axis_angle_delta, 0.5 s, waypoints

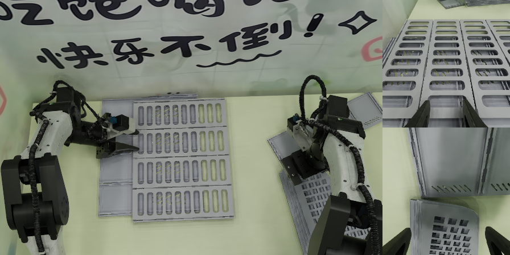R 325 -322 45, -2 1 -100, 35 -94 -1, 94. L 424 104 35, -2 -86 -50, -100 1 1, 41. Camera 56 -22 1050, 36 -2 -93, -5 -100 0

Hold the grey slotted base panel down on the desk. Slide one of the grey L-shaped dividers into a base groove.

right position: 0.2 -0.2 -1.7; rotation: 0.57 -0.19 0.80 0.3
left position: -0.5 0.1 -2.0; rotation: 0.00 0.13 0.99 0.2; gripper: 4.0
